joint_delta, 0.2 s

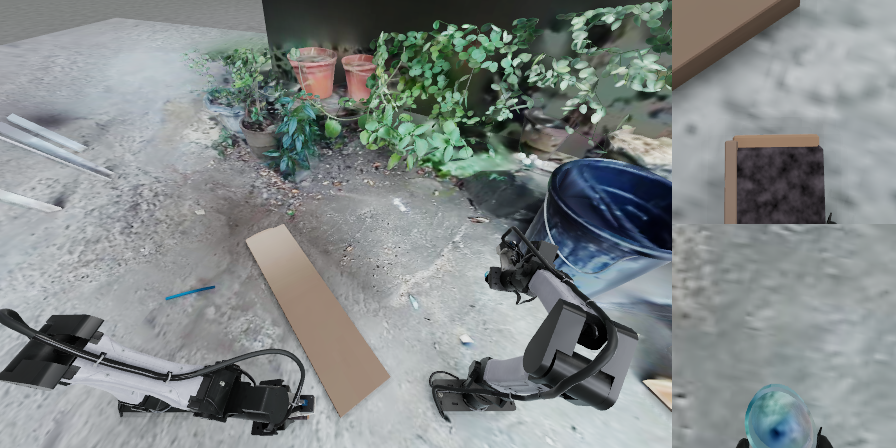R joints -31 79 47 -29 -11 -20, 296 -538 98, 51 -7 -86, -14 -99 0, 27. L joints -98 85 41 -18 -4 -7, -34 71 45, 1 -48 -88, -100 0 -1, 38. Camera -125 -29 823, 67 -1 -74, 0 -100 2

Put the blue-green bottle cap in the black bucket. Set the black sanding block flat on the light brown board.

R487424531441506514489 L524497549472511521489
